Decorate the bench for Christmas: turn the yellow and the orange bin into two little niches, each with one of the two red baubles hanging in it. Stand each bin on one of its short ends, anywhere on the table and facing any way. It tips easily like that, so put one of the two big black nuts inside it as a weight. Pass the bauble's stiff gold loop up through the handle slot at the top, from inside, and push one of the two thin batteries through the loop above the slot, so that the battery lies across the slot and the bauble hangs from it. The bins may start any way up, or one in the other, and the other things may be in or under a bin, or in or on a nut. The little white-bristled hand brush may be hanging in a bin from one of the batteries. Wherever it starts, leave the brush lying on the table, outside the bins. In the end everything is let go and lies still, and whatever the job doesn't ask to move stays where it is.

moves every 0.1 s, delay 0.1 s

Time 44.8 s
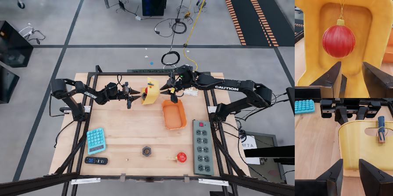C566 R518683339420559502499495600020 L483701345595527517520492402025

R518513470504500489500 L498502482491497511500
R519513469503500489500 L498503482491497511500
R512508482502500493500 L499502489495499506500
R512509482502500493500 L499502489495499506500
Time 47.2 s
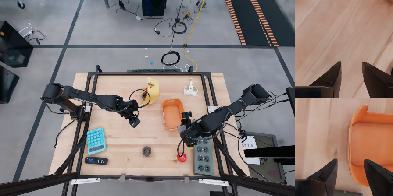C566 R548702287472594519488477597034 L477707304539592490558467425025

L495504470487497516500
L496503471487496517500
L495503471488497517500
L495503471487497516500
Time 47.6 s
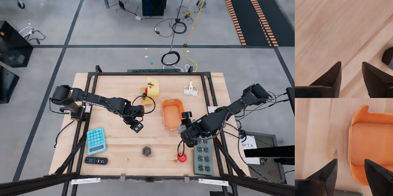C566 R548702287472594519488477597034 L476708292518595475569470434025

L495503471487497516500
L495503471487496517500
L495503471488496517500
L495503471488497517500
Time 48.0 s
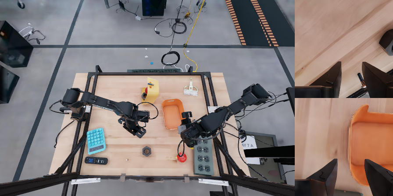C566 R548702287472594519488477597034 L474710281498591460579476443025

L495502471487497517500
L494502471487497517500
L495502472488497516500
L496502476489497514500
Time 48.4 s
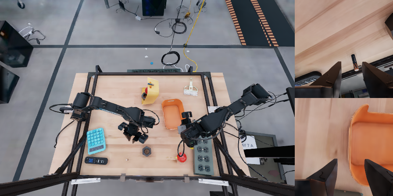C566 R548702287472594519488477597034 L472711270480581444586486450025

L498501482492498510500
L498500486494498508500
L498500488495498507500
L498501489495499507500
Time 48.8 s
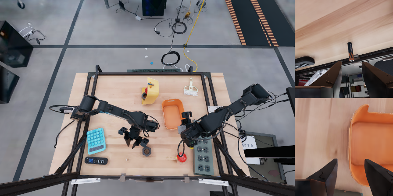C566 R548702287472594519488477597034 L471712263472571435589493455025

L499501491496499505500
L499500492497499504500
L499501494497500503500
L499500495498500503500
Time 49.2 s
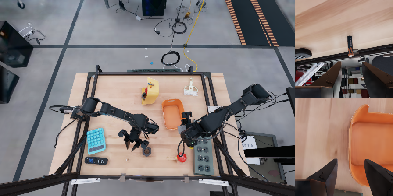C566 R548702287472594519488477597034 L471712259469566431590497456025

L500500495498499503500
L499500495498499503500
L499501495498499503500
L500500497
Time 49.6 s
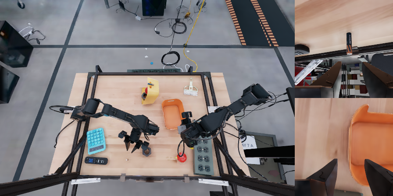C566 R548702287472594519488477597034 L470712257467562429590499457025

hold
hold
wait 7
R497508502 L497505494
R494515503501501500500 L495509488
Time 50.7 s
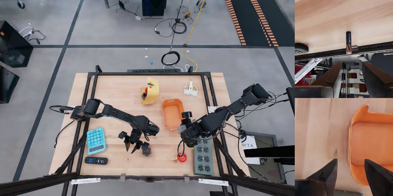C566 R548702287472594519488477597034 L470712257466562429591500457025

R492522504 L492514483
R491522504 L492514483
R492520504500501500500 L493513485
R494514502 L495508489
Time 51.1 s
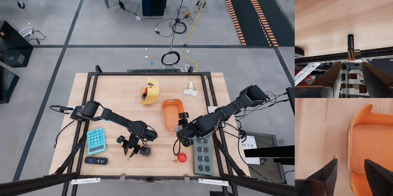C566 R545710289472594520489476597034 L467718250466562429590501457025

R496511502 L497506493
R497510502 L497505495
R497510502 L498504495
R498508501 L498503496
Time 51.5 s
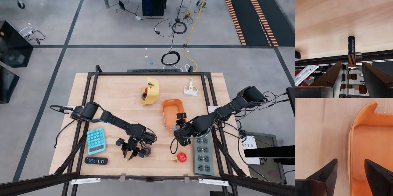C566 R544714290472594520490476597034 L466720248466562429591501458025

R498506501 L498503497
R499505500 L498503497
R498505500 L499502497
R498505501 L498503498
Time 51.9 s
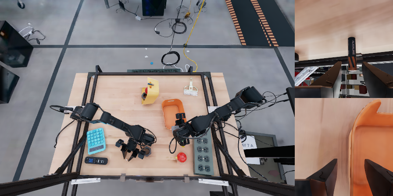C566 R543717290472594520490476597034 L465721246466562429591500458025

R498505501 L498503498
R499504501 L498502498499500501500
R500502500500501500466 L499501499499500501475
R500501500500500500466 L500501501500500500475
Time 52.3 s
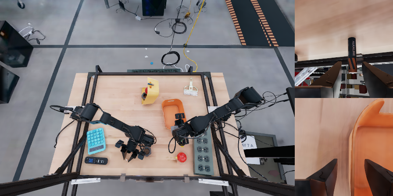C566 R542718290472594520490476597028 L465722245466561429591501458019

R500500500500500500480 L500501501500500500487
R500500500 L499501500500500500492
L499501500500500500492
L500500501500500500492
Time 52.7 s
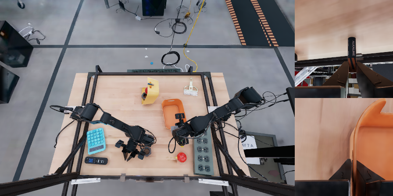C566 R542719290472594520490477597002 L465722245466561428591501458009

L500500501
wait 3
R500494500 L499494500
R500488500 L499489500
R493477497497502501500 L500482502503501497492
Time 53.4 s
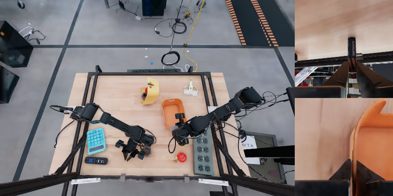C566 R542717290473594520490476597002 L465721245466561428591500458009

R486468494495504503500 L500478503505502495492
R479468491492506505500 L500483505507502492492
R476473489491508505500 L500490507508502491492
R476477489491507505500 L500495507509502491492
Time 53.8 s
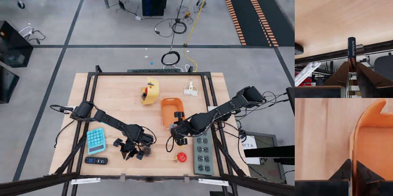C566 R536706288470594515497484599002 L464714247469569434589498455009

R475478489490508505500 L500495507510502490492
R473477491488510506500 L500495509512503488492
R480483493490508505500 L500496507509502491492
R482486496490508506500 L500496508509502491492
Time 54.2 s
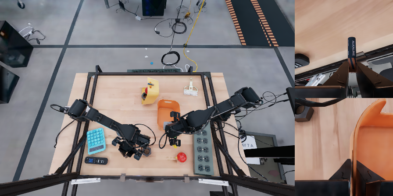C566 R526698284464593505510498599002 L464712250477581447587492451009

R479486497488510507500 L500495509511503488492
R475483498485512508500 L500494510514504486492
R475484498485511508500 L500495511515504486492
R475484498485511508500 L500494511514503486492
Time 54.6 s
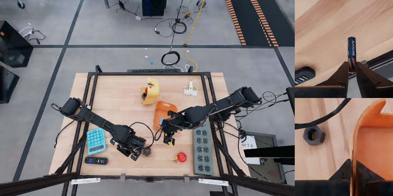C566 R517692283456590495523516596002 L464710254489592462583487445009

R475484498485512508500 L500494512514503486492
R476483498485512508500 L500494511514503486492
R476483498485512508500 L500494511515504486492
R476483498485512507500 L500494512514504486492
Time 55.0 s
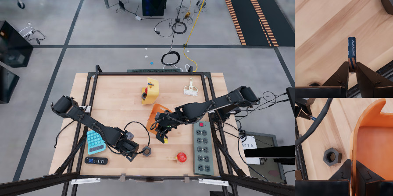C566 R507686282445582487536538585002 L464708258505598481576484438009

R476484498485512507500 L500494512514503486492
R476484499485512508500 L500493512514503486492
R476484498485511508500 L500493511514503486492
R478487501485511508500 L499494511514503486492
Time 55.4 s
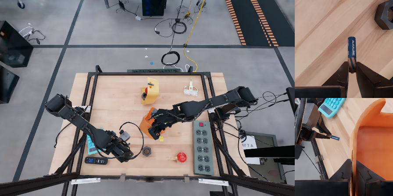C566 R498680282434573481544558569002 L463706263524597500569483430009

R480489503485512508500 L499494511515504486492
R484494507485512508500 L500493512515504486492
R487497510485512508500 L500493512514503486492
R489500513486512508500 L499493511514503486492
